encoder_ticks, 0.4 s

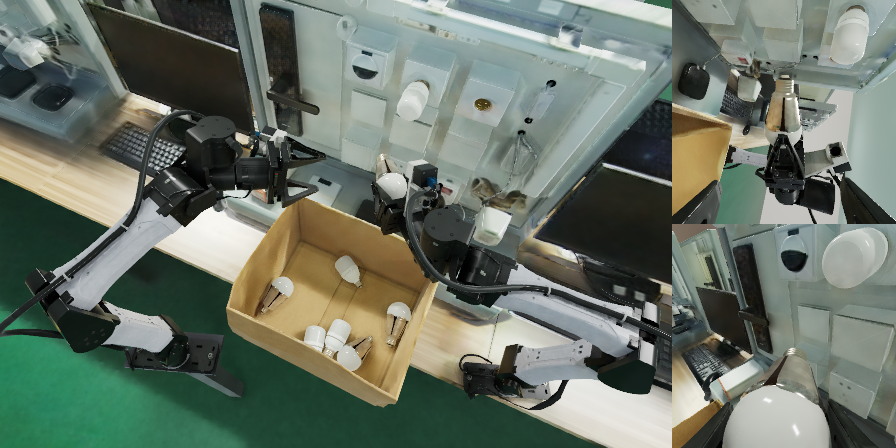R joints 67 77 73 -2 43 11, 265 -72 406, 91 40 -8, 39 -91 -12, 60. L joints -38 79 88 -23 36 -87, 261 71 428, 27 -94 -20, 14 -17 98, 77. Camera -173 8 982, 51 3 -86, 8 -100 1
2807,2922,2878,2022,2538,2178,60,1620,2952,3046,1785,2459,1063,77

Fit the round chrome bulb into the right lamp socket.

2762,2925,3065,1851,2843,2100,34,1667,2888,3017,1732,2524,1084,78
